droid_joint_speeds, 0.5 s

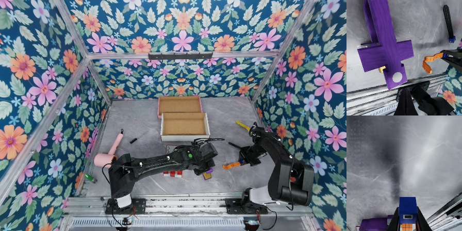R joints -14 83 53 -67 -12 59, 205 -322 66, -9 22 -97, -96 -29 3, 21. L joints -69 101 81 -37 2 -86, 159 -116 136, 15 -51 -85, 24 -81 53, 0. Camera -107 50 910, 61 1 -79, 0 -100 -2

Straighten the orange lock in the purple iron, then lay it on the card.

[0.01, 0.01, -0.04, 0.05, 0.00, 0.01, 1.00, 0.00, 0.00, 0.00, 0.00, 0.00, 0.00, 1.00]
